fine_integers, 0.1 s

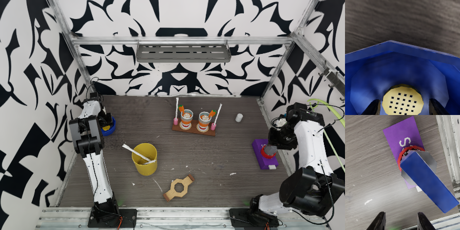R 250 -403 190, 16 -6 -98, -36 -93 0, 35. L 473 435 24, 16 4 -99, 29 -96 0, 53. Camera -151 59 883, 64 -1 -77, -1 -100 1
25044,-40335,19025,30452,-5693,2668,3530,47321,43548,2413,-30789,-4516,-2555,5296

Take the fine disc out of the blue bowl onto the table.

25022,-40307,19047,30455,-5683,2659,3552,47326,43542,1726,-30749,-4513,-2464,5410
